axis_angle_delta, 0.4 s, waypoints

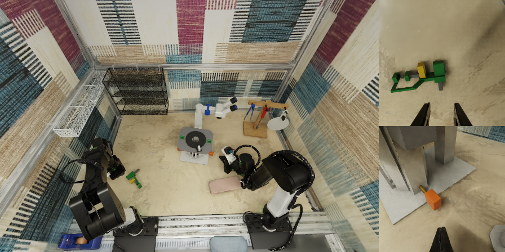R 327 -133 44, 71 56 -42, 62 -79 0, 0. L 230 402 114, 16 -2 -99, 79 61 11, 28. Camera -112 56 884, 63 -1 -77, -3 -100 -1

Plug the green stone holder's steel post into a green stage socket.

right position: 0.0 0.0 0.0; rotation: 0.02 0.57 -0.82 0.1
left position: 0.4 -0.2 -3.4; rotation: -0.90 0.12 0.41 7.3; gripper: 2.8
